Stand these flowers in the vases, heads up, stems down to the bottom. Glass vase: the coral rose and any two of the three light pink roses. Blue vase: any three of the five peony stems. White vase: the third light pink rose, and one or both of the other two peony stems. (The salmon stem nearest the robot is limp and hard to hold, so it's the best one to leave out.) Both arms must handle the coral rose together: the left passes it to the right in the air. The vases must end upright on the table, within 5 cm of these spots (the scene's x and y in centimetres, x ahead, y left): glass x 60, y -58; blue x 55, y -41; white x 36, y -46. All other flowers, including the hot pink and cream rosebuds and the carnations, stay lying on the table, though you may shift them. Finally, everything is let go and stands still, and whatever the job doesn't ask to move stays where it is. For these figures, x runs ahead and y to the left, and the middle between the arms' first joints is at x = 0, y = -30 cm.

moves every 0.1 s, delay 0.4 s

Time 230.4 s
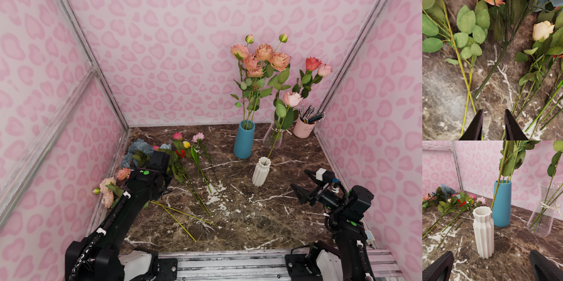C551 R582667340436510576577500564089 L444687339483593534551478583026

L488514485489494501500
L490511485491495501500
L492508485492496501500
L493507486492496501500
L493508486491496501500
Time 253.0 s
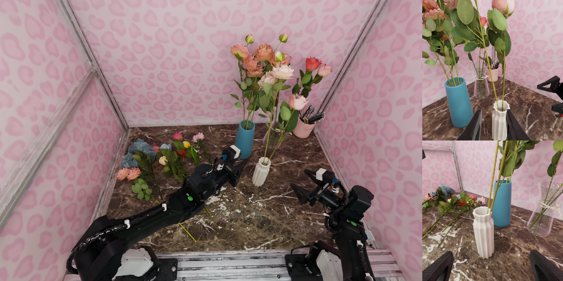C551 R582667340436510576577500564089 L528641348575501566566501425029

hold
hold
hold
hold
hold
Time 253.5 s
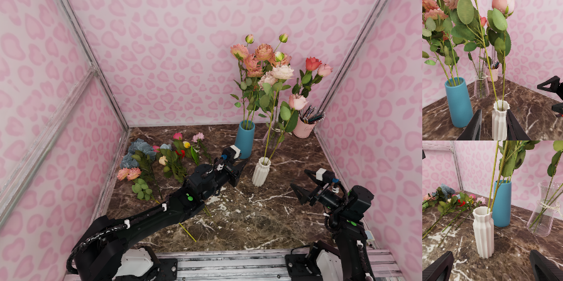C551 R582667340436510576577500564089 L528641348575501566566501425029

hold
hold
hold
hold
hold
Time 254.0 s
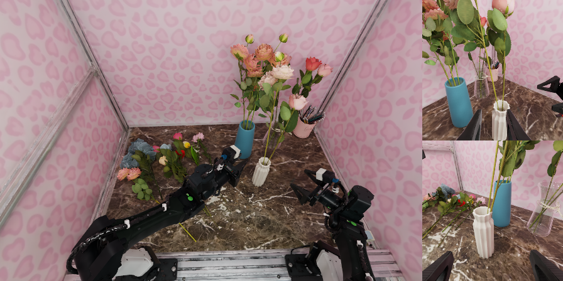C551 R582667340436510576577500564089 L528641348575501566566501425029

done
